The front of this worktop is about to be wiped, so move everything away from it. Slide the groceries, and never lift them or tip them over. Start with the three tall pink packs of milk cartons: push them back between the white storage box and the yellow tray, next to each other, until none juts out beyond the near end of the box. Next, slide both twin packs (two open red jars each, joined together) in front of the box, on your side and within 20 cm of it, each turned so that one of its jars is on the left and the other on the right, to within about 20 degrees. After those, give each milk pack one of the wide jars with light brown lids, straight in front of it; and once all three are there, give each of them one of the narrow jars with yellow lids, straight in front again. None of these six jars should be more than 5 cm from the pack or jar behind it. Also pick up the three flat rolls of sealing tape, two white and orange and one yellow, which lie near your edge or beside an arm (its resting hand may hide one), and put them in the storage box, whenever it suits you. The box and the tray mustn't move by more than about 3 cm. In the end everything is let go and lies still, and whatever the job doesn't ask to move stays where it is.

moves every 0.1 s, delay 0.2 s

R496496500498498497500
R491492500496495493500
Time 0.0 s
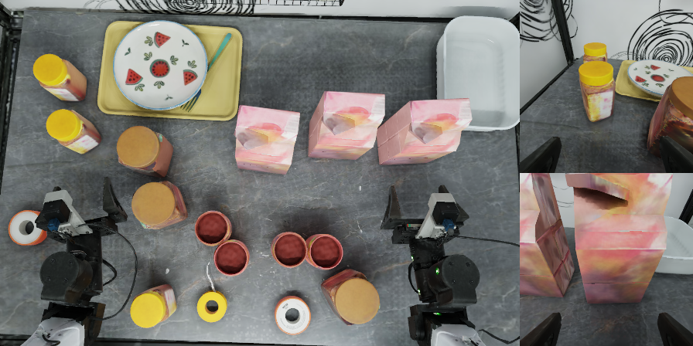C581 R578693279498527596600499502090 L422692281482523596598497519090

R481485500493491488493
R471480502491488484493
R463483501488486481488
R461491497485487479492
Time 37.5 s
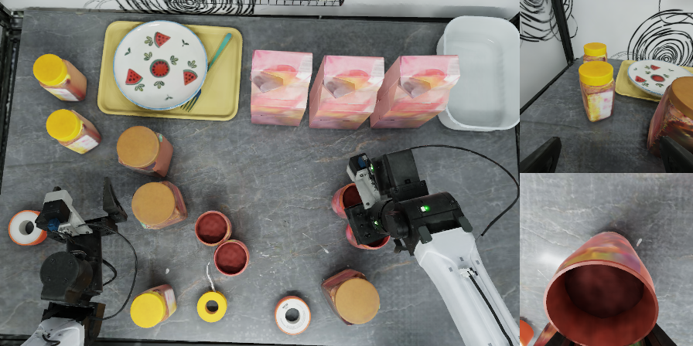C581 R555701266490599504595508531056 L422692281482523596598497519090

R542503521500531492500
R542503521500530492500
R542503520501530491500
R543503519500530491500
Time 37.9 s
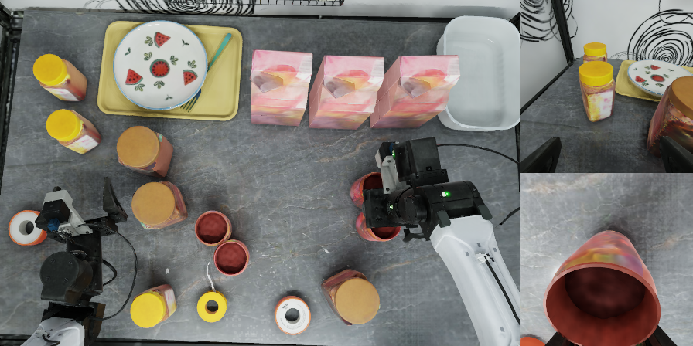C581 R562701270492600505599508507056 L422692281482523596598497519090

R543502519500531491500
R544502519500531491500
R544502519500531491500
R544502518500531492500
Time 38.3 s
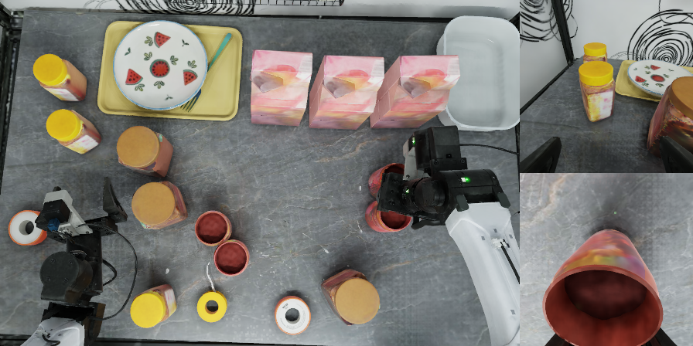C581 R570701275494600505597507476056 L422692281482523596598497519090

R544503517500531492500
R544502517499531492500
R543502516499531492500
R543502516499531492500
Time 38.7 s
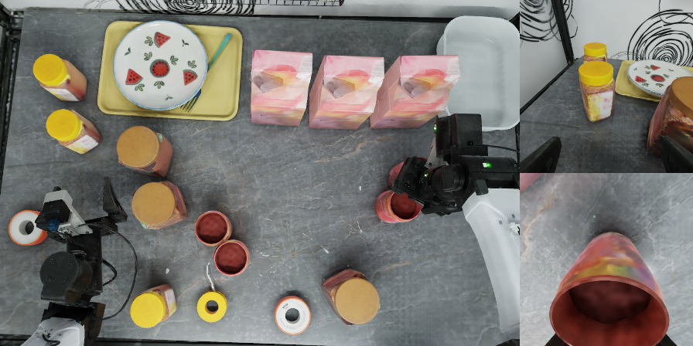C581 R578701279495600505587506450056 L422692281482523596598497519090

R544503516499531492500
R545503516499531491500
R545503516499531491500
R545503515499531491500
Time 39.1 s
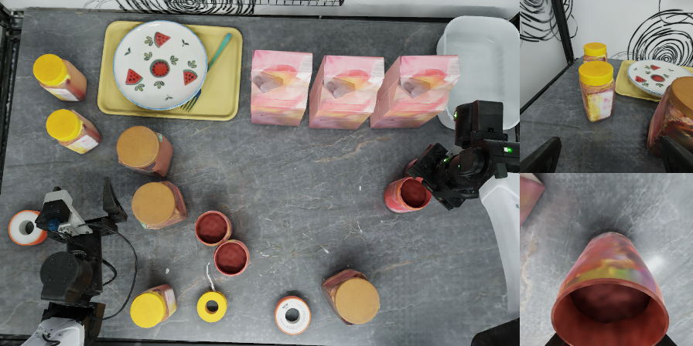C581 R586701283497600504570505428056 L422692281482523596598497519090

R545503516499531491500
R546503515499531492500
R546503514499531492500
R544503513499529492500
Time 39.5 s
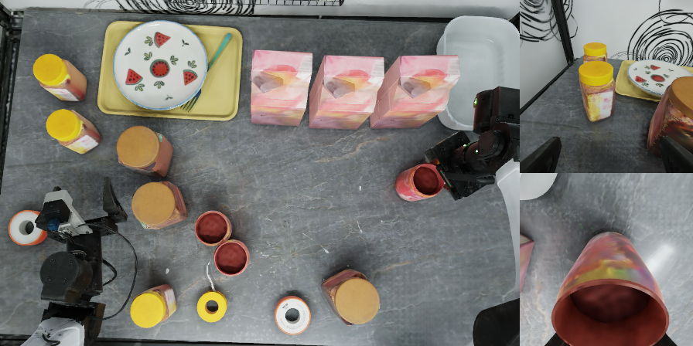C581 R593701288498600503547503412056 L422692281482523596598497519090

R541504510498526492500
R537504508498523492500
R534504506498519492500
R532505504498517492500
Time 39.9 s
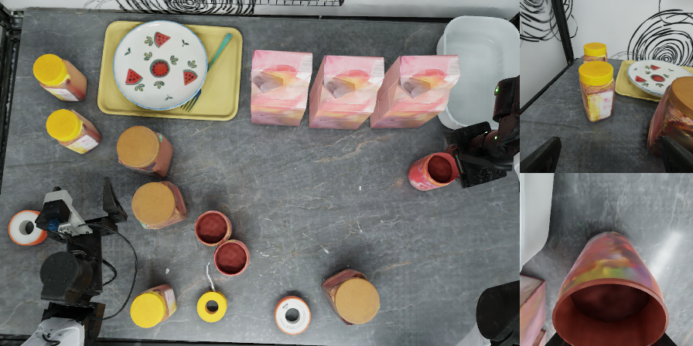C581 R601700292499600502524502403056 L422692281482523596598497519090

R531505504498515492500
R530505503498514492500
R530506503498513492500
R531506503498513492500
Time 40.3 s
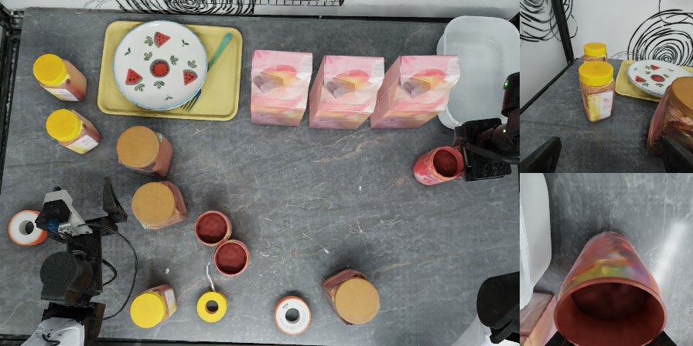C581 R604700294499600501510502401056 L422692281482523596598497519090

R529507502498510492500
R527507501498507492500
R525507500498505492500
R524507499498504493500
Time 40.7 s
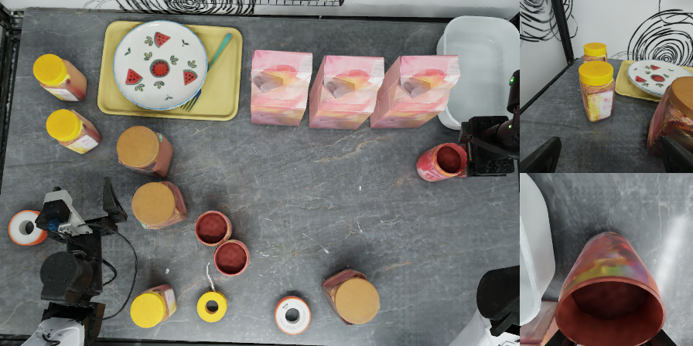C581 R606700295499600501502501400056 L422692281482523596598497519090

R524507499498504492500
R524507499498504492500
R522507499498503493500
R519507498498502493500
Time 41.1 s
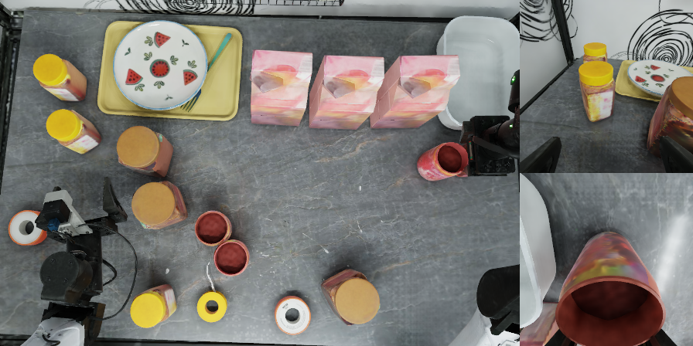C581 R606700295500600501500501400056 L422692281482523596598497519090

R516507498498501494500
R514507498498501494500
R513507498498501495500
R519507498498501495500
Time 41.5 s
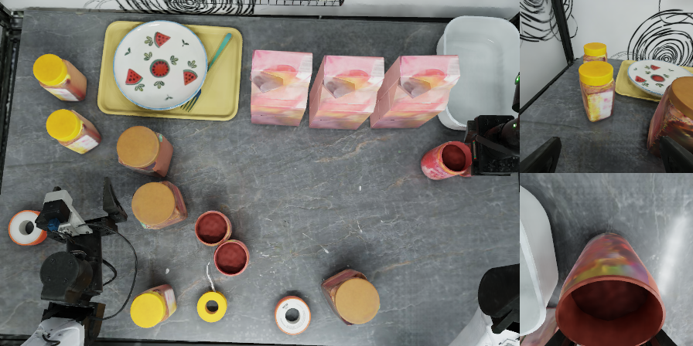C581 R608700295501600501499501400056 L422692281482523596598497519090

R524507499498501495500
R527507499498501495500
R524506498498500495500
R520506497498499495500
R517506497497498496500
R516505498497498497500
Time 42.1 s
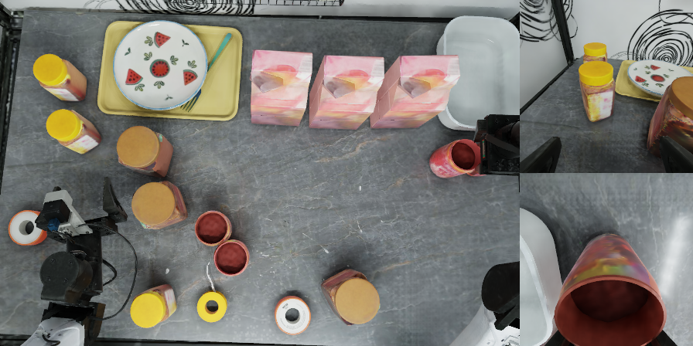C581 R613700295503600501496501400056 L422692281482523596598497519090

R517505498498498497500
R517505498498498497500
R514505498498498497500
R511505498498498497500
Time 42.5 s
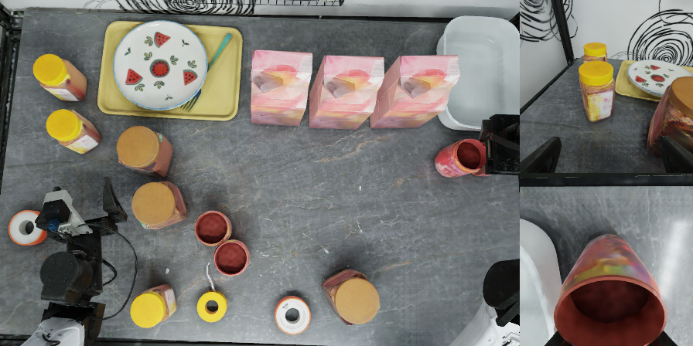C581 R616700295504600501496501400056 L422692281482523596598497519090

R508504498498498498500
R507504498498498498500
R507504498498498498500
R506504498498499498500
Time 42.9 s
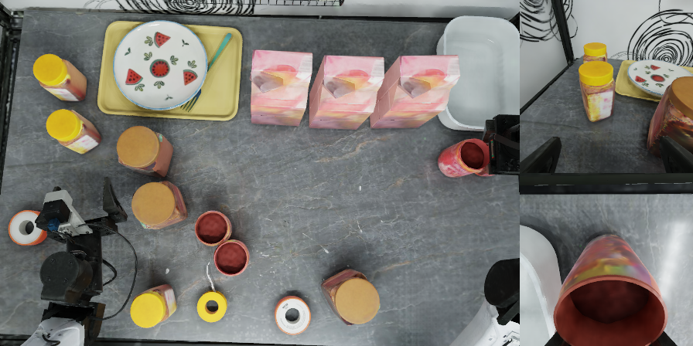C581 R618700295504600501496501400056 L422692281482523596598497519090

R506504498
R506504498
R498502494497498500526
R490499490496497502526
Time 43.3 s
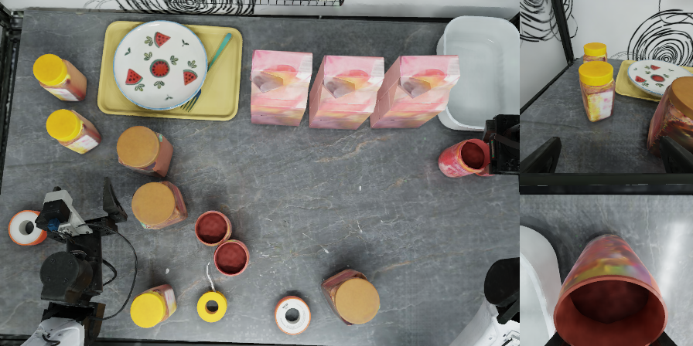C581 R618700295504600500497500400056 L422692281482523596598497519090

R488485492497497503514
R484471496499497504500
R486458499500496503500
R485454498500495503500
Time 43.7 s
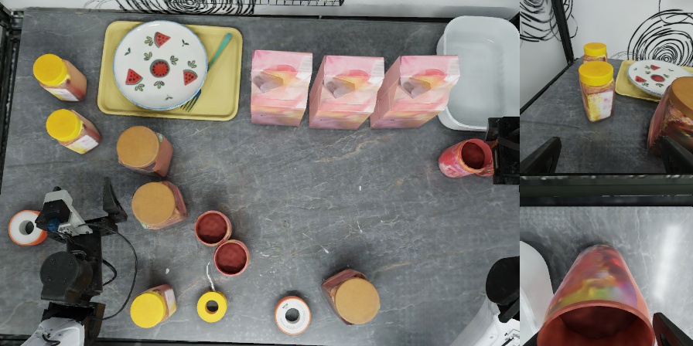C581 R620701294506600497496497400081 L422692281482523596598497519090

R475464491499487503500
R466475482497481503500
R455479479498475503500
R446473482502471501500
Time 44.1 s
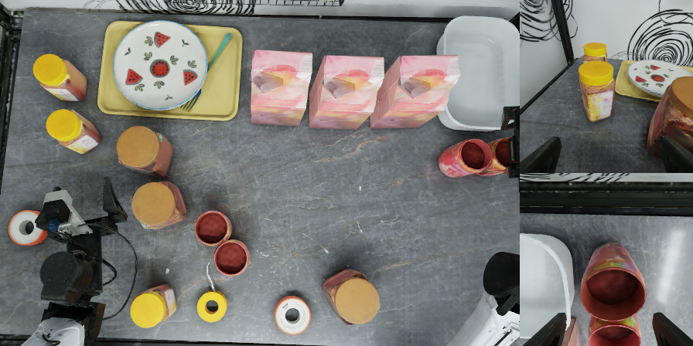C581 R621692295508600500500500400081 L422692281482523596598497519090

R442464491510470500500
R438465492510470501500
R451473496509477502500
R455478496509479502500
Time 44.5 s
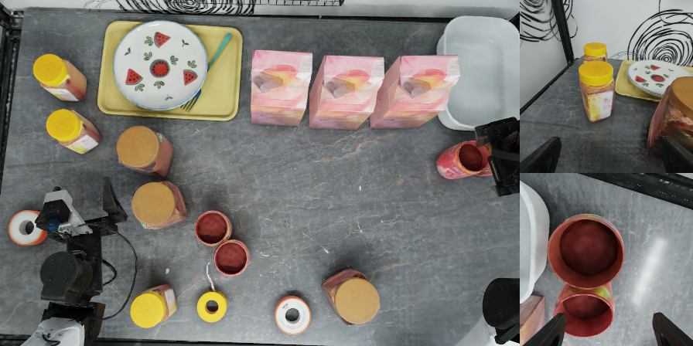C581 R609690288509600497524495403081 L422692281482523596598497519090

R453481493508480503500
R452480489507481503500
R447475490508479503500
R445475489508478503500
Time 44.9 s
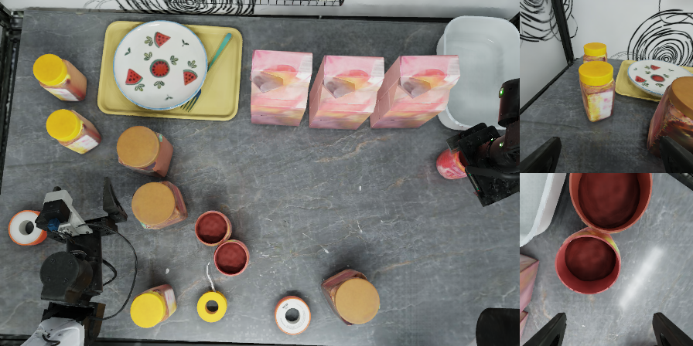C581 R599688285510600500542496409081 L422692281482523596598497519090

R447478487507479503500
R447480485506480504500
R446481484506480504500
R447481483506480504500
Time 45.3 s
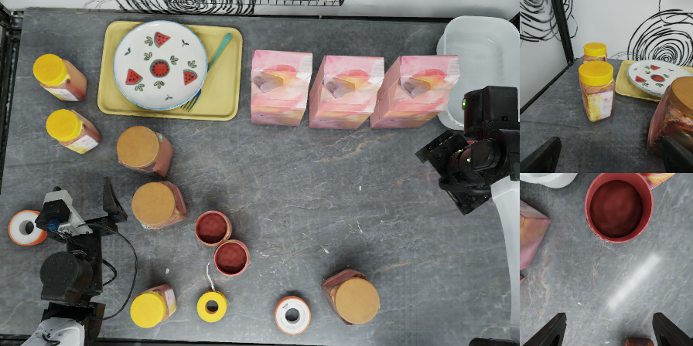C581 R586685282510599505559498419081 L422692281482523596598497519090

R446481482506480504500
R446481482506479504500
R448482481506480504500
R447483480505480504500
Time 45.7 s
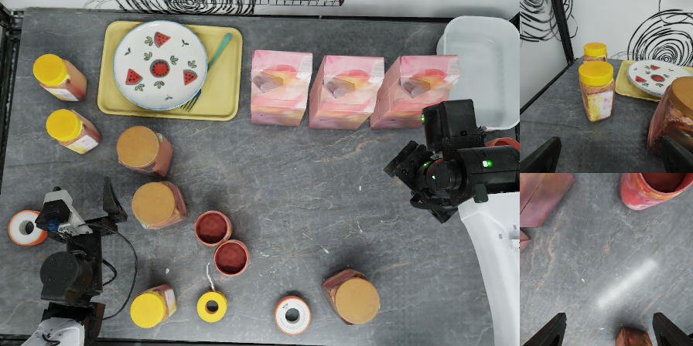C581 R572684279509599508573499431081 L422692281482523596598497519090

R447483479505480504500
R448484479505480504500
R448485478504480504500
R449485477504480505500
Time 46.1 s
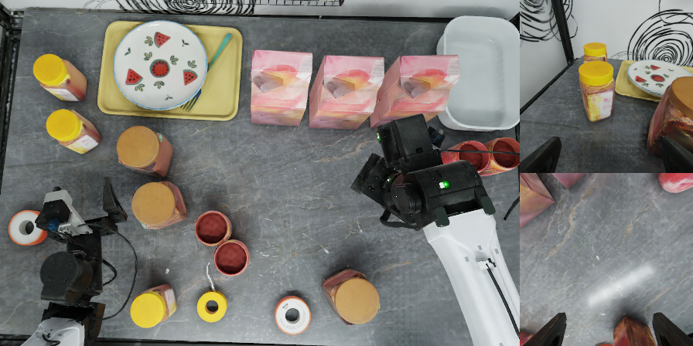C581 R558683275508599511584500446081 L422692281482523596598497519090

R450485478504481505500
R450485477504480505500
R449485476504480505500
R451485476504480505500
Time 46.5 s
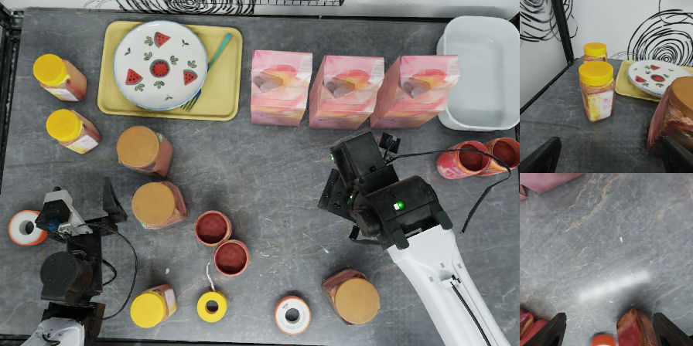C581 R544683271506599514593500463081 L422692281482523596598497519090

R450485476504480505500
R449486477503480505500
R451486479503481505500
R449488480503480505500
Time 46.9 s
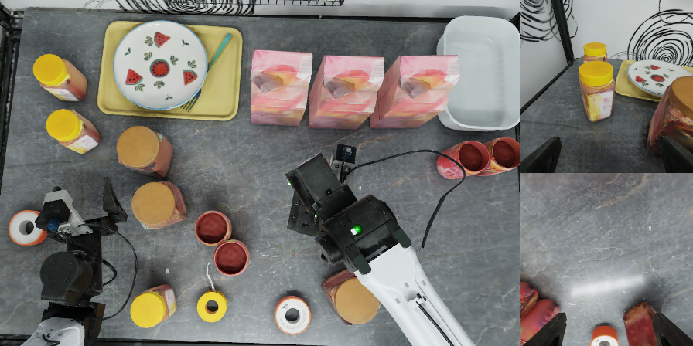C581 R533682267504599516598500478081 L422692281482523596598497519090

R449492479502479504500
R452493479501480504500
R451494479501479504500
R450493479501478504500
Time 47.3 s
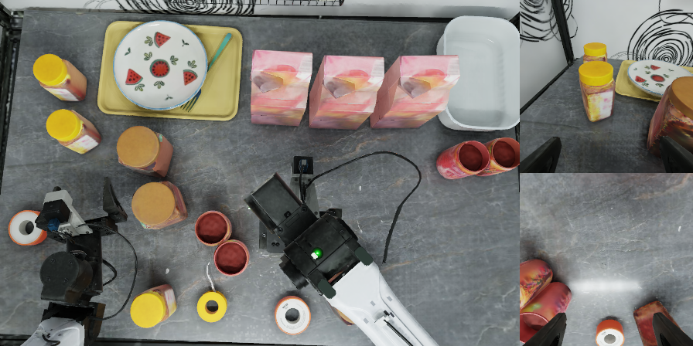C581 R520682262501598518600499496081 L422692281482523596598497519090

R454493480501480505500
R452495479501478505500
R454497478501478504500
R457496480501480505500
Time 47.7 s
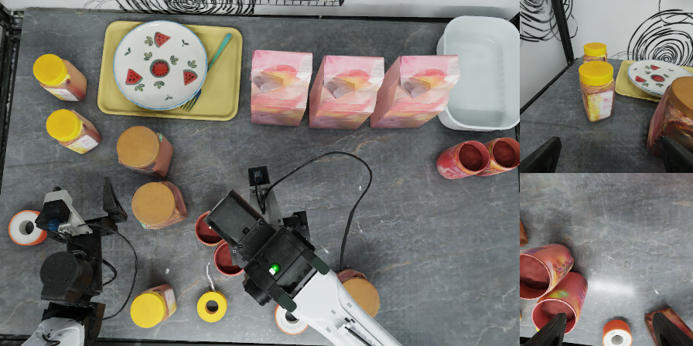C581 R506683259498598519598498517081 L422692281482523596598497519090

R461498481501480505500
R467498483500482505500
R470497485500483505500
R471496485500485505500
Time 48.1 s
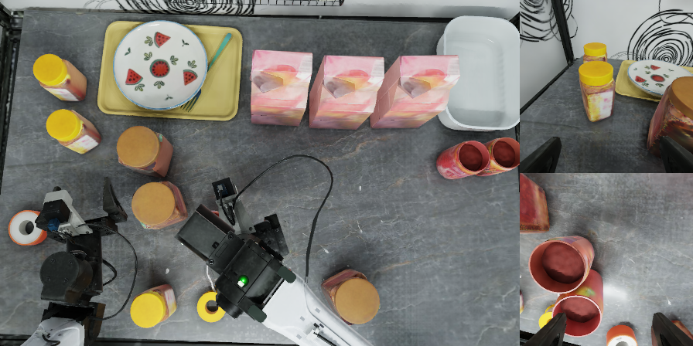C581 R497686256496598520594497534081 L422692281482523596598497519090

R473495485500486506500
R477492485499490506500
R480492487499490506500
R481495487499491506500
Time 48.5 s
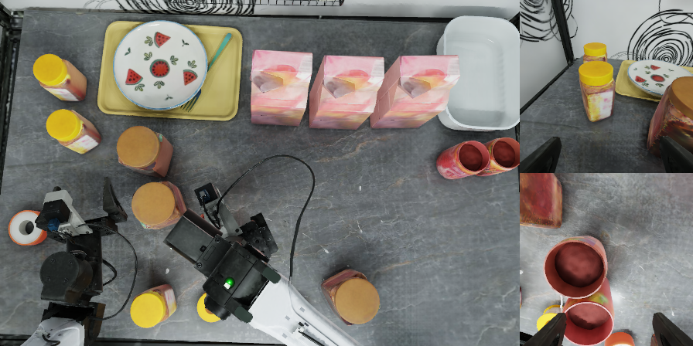C581 R493689255495598520590496544081 L422692281482523596598497519090

R481497486499490506500
R481499485498489505500
R483501484498489505500
R486501483497491504500
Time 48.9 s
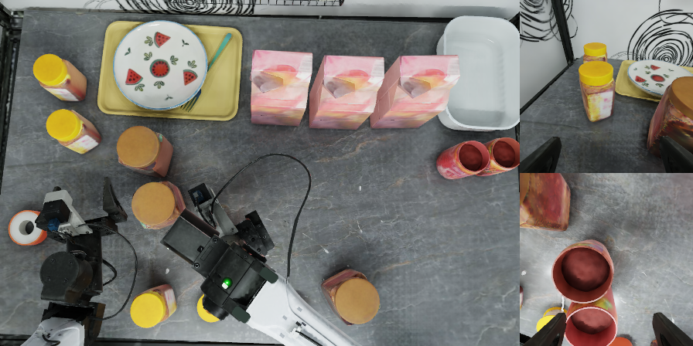C581 R491689256493597522588496548081 L422692281482523596598497519090

R487499482497493504500
R487496482497494504500
R487496482496495505500
R488496483496495504500
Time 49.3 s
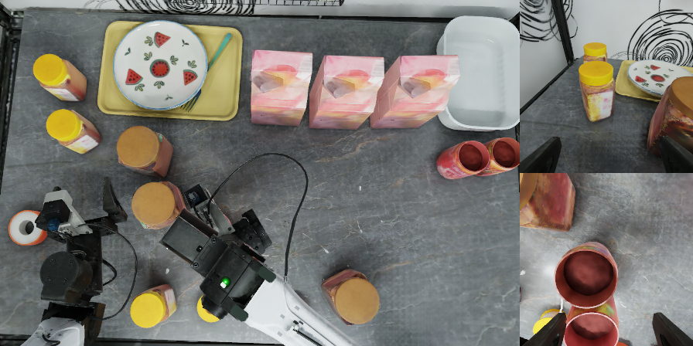C581 R490690256492597522586495551081 L422692281482523596598497519090

R488496483496495504500
R490496485497495504500
R493496489498497504500
R497496495499499503500
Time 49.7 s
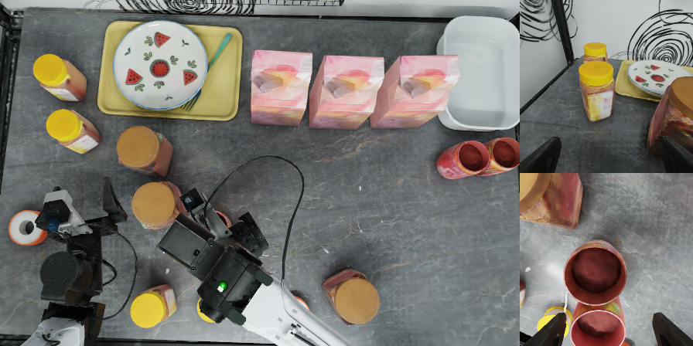C581 R488690254491597520584497553081 L422692281482523596598497519090

R500494498
R500492500
R500492501
R500493501
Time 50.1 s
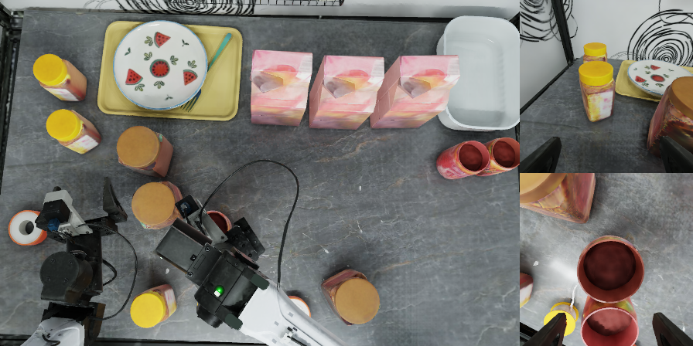C581 R487691252489598518583499555081 L422692281482523596598497519090

R501495501
R501498501
hold
hold
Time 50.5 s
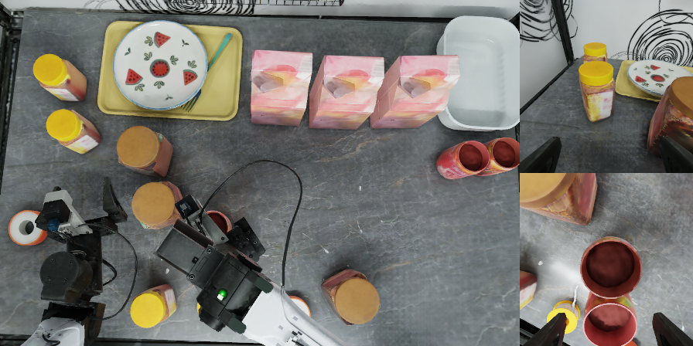C581 R486690252487597519583500555081 L422692281482523596598497519090

hold
R498509504
R496518506
R496528507
R496537507
R497537506
R498535505
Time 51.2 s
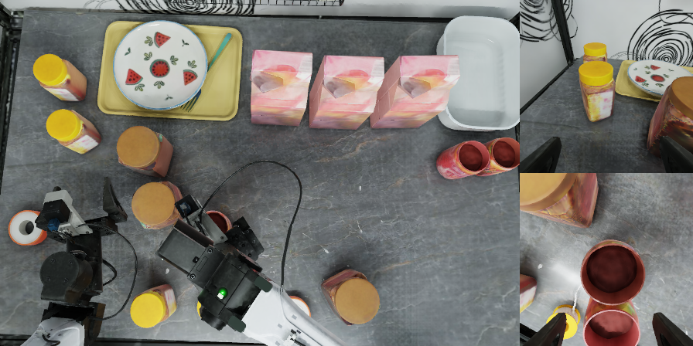C581 R486692252486597519583501555081 L422692281482523596598497519090

R498526504499500498495
R498520504499500498495
R498515504499500498495
R499515503499500498495
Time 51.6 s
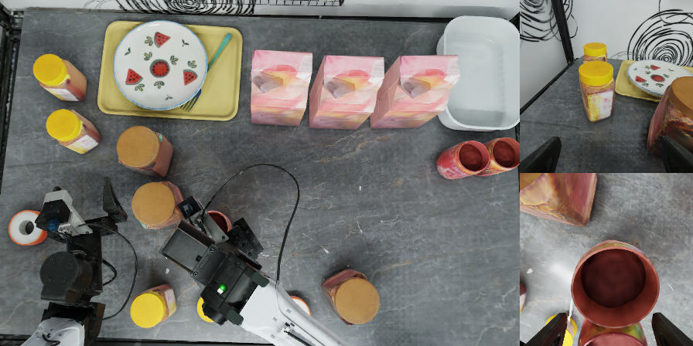C581 R485698252486597519583501555078 L422692281482523596598497519090

R500515503499500497495
R501515502499500497495
R501513502498500497495
R501507502499500498495
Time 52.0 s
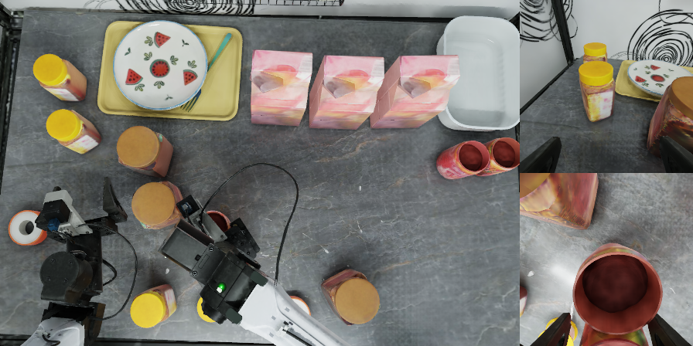C581 R485699253486597520583501555072 L422692281482523596598497519090

R501501502500500500495
R500497502501500500495
R499497501501500501495
R499497501501500501495
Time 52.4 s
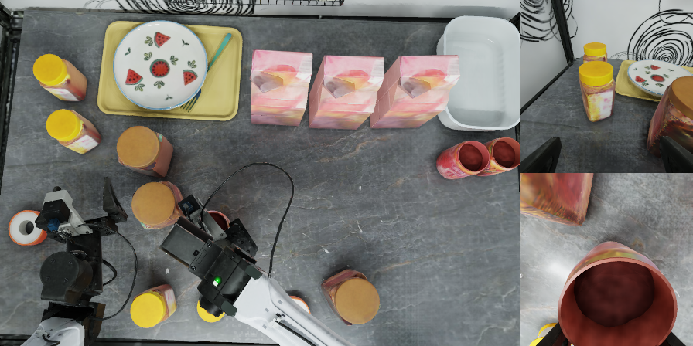C581 R485703253488598518583500555065 L422692281482523596598497519090

R499497500500500501495
R499497499500499501495
R498497499500499501495
R498497499500499501495
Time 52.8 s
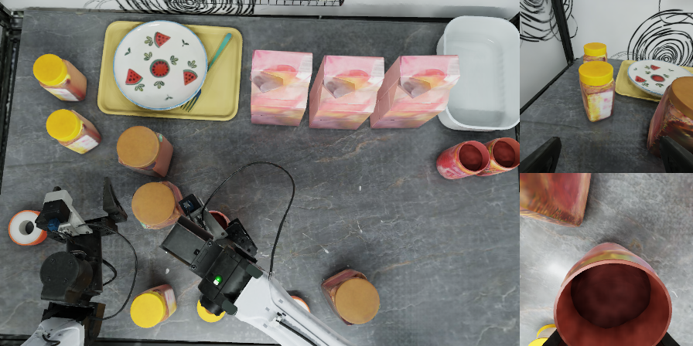C581 R486703254489598518583499555059 L422692281482523596598497519090

R499497499500500501495
R506495499500503501509
R514493501500507500500
R526494503500512500500
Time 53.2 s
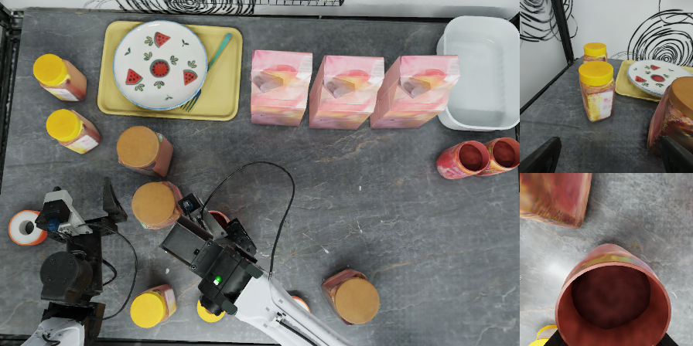C581 R485702254488597519583499555057 L422692281482523596598497519090

R538494505499517500500
R549496507499522499500
R555498509500525498500
R556499510500526497500
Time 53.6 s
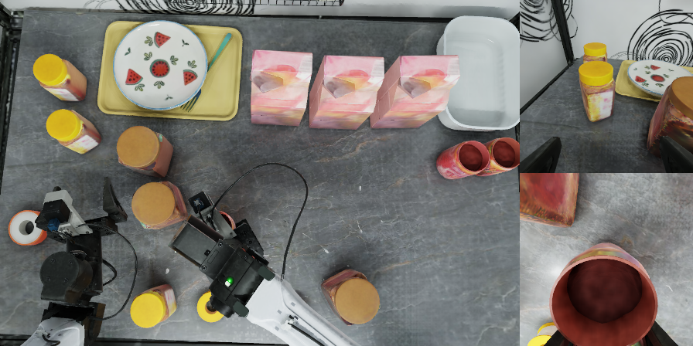C581 R490701254487597520588502548057 L422692281482523596598497519090

R556500510501526496500
R556501510501526496500
R558503509501527495500
R561504509500527494500
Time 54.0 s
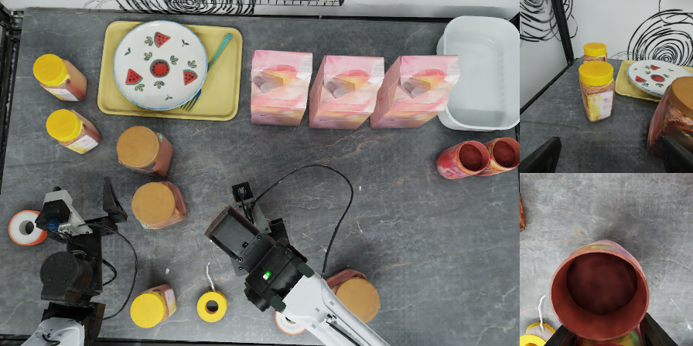C581 R503700256489597521596505528057 L422692281482523596598497519090

R562505508500527493500
R563505507499527493500
R564506505499527492500
R564506504499527492500
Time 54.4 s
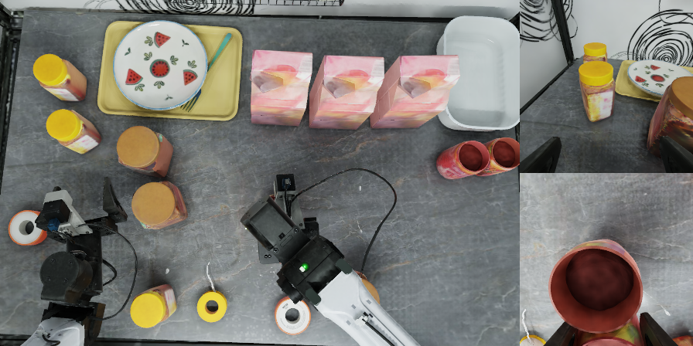C581 R517699260492597523600507505057 L422692281482523596598497519090

R564507503498526492500
R564507502498526492500
R565507501497526491500
R565507499497526491500
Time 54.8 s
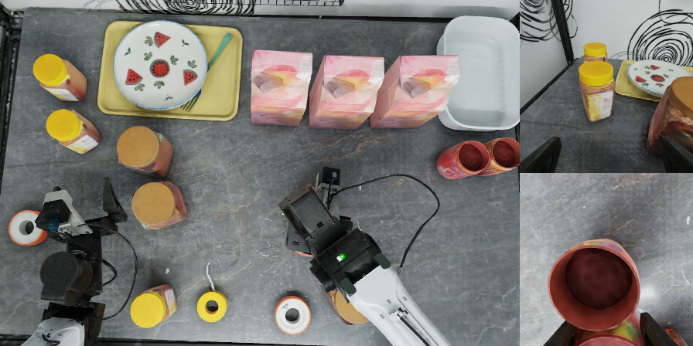C581 R531699263497597524598508481057 L422692281482523596598497519090

R564507498496526491500
R564507497496526491500
R564507496496526491500
R564507495496526491500
